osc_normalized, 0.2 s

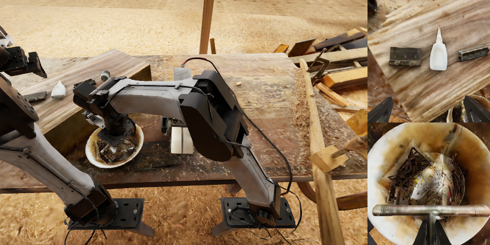R 215 223 90, 13 25 -96, 90 -45 1, 13. L 329 486 266, 39 17 -91, 40 -92 0, 94. Camera -85 1 561, 63 -1 -78, -1 -100 1

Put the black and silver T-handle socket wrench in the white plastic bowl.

[-0.006, 0.002, -0.084, 0.008, -0.001, -0.006, 1.00, 0.000, 0.000, 0.000, 0.000, 0.000, 0.000, -1.00]
